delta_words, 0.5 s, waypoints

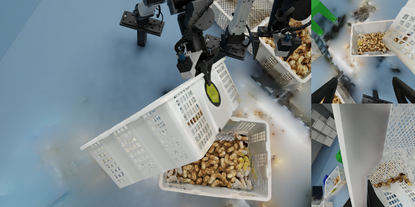R 182 679 280, 33 45 -83, -79 62 3, 10. L 416 741 403, 4 77 -64, -99 13 10, 94. Camera 1297, 6 95 30, 100 -6 0

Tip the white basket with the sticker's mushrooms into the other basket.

R right 7 down 5 near 75 tipnear 4 ccw 3 tipright 17 close 10 L tipaway 0
